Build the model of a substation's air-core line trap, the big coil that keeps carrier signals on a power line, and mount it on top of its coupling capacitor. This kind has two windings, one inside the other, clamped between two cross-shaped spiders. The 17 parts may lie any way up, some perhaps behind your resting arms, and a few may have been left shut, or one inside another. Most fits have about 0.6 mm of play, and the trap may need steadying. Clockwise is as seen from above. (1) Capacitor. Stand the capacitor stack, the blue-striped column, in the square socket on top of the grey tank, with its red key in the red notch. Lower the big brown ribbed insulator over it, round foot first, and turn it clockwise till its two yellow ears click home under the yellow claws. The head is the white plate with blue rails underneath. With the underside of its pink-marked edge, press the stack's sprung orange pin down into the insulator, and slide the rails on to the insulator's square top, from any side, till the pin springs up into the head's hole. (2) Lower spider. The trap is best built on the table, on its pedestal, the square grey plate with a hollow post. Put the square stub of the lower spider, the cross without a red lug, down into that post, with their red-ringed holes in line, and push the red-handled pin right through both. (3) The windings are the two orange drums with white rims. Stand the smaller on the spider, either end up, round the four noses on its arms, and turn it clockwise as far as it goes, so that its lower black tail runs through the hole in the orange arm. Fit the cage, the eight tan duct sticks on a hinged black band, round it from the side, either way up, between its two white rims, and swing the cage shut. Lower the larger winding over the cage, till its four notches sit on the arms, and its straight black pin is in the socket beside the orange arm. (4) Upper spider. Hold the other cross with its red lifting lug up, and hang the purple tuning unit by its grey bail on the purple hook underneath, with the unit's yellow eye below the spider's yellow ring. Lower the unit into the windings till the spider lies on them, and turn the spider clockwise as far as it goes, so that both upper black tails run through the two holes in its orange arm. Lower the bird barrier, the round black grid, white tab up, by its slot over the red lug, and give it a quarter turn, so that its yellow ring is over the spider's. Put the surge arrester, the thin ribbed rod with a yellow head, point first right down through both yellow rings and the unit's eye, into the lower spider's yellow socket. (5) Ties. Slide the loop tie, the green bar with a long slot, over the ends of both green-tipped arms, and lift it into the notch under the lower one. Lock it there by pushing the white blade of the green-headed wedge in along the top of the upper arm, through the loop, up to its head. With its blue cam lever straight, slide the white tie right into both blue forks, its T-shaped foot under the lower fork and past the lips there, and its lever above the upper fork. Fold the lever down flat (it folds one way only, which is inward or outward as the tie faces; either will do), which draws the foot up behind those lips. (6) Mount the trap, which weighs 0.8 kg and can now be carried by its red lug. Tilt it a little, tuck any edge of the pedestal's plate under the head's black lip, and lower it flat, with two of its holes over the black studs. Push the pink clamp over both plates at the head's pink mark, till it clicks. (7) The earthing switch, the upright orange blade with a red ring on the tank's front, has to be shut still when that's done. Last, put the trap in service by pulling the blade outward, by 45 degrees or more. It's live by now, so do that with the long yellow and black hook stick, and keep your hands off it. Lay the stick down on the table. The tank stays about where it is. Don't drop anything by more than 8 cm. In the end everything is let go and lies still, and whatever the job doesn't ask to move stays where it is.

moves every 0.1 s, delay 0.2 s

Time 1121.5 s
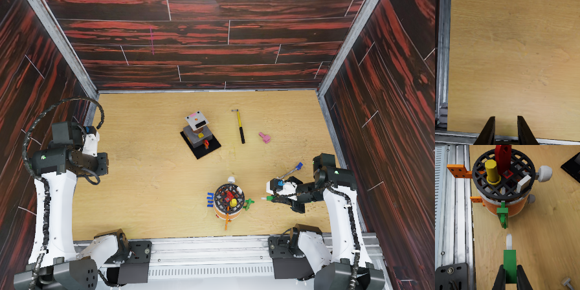C559 R549696315432573508512500599011 L410681336496593538599500511026

R494491497501500504490
R494491497501500504490
R494491497501500504490
R494491497501500504490
R494491497501500504490
R494491497501500504490
R495492497501500504490
R496493498500500503490
R497495499
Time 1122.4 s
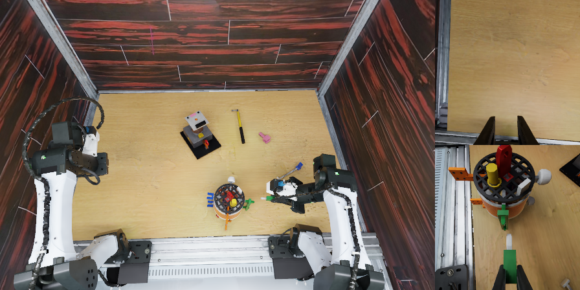C559 R548695314431572509512499599011 L410681336496593538599500511026

R498496499
R499496500
R500497500
R500497500
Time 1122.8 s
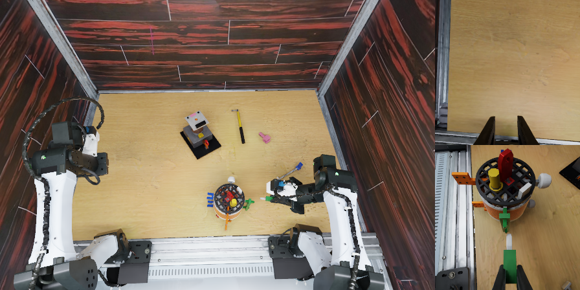C559 R548695314430571509512499599011 L410681336496593538599500511026

R499497500
R499497500
R499497500
R500497500
R499497500
R499497500
R499497500
R500497501
R500497501 L501488500501501501486
R500497500 L502475500503502502486
R499497500 L509458498505507506493
R499497500 L516451494504512509500
R499497500 L522461490501517512500
